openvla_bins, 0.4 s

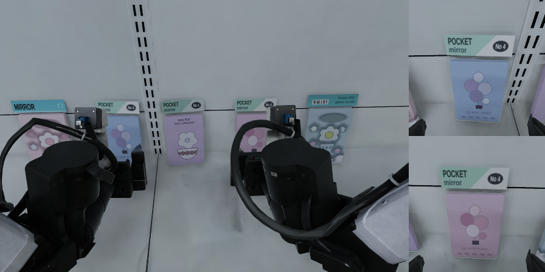R 107 25 532, -6 -45 89, 100 -4 5, 91. L -164 28 524, -2 -46 89, 100 0 2, 91. Camera 470, 0 -74 -67

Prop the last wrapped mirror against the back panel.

128 128 129 128 128 128 255 128 127 129 129 126 127 255
